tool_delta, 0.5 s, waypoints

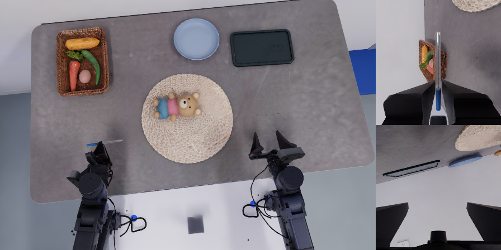R 289 884 142, -19 22 96, -96 -25 -13, 88. L -291 863 101, -14 40 91, 8 92 -39, 7. Camera 1012, 1 98 20, 100 -1 0

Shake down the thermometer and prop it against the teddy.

R500500500 L562506525480502480493
